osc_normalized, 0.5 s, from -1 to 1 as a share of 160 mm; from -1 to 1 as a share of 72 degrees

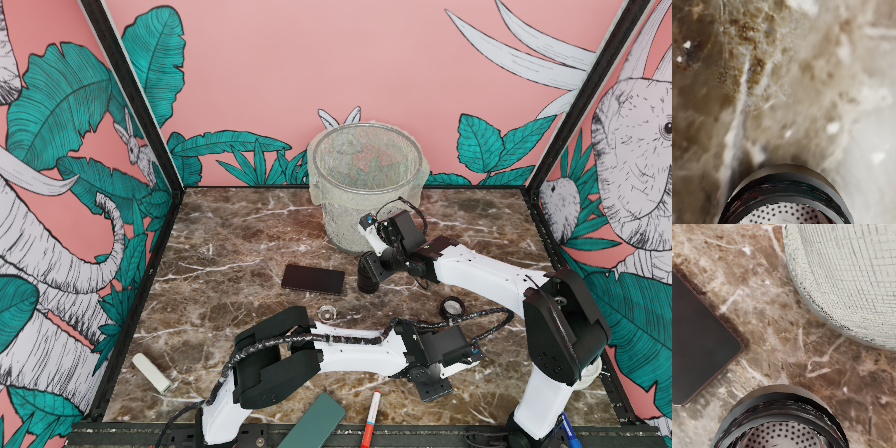R 383 -24 122, 50 36 -79, 59 -81 0, 52. L 126 -151 43, 10 -40 -91, -96 -27 1, 52. Camera -141 64 890, 64 0 -77, 1 -100 0

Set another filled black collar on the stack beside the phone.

[0.000, 0.000, 0.000, 0.000, 0.000, 0.000, 0.64, 0.000, 0.000, 0.000, 0.000, 0.000, 0.000, 0.75]
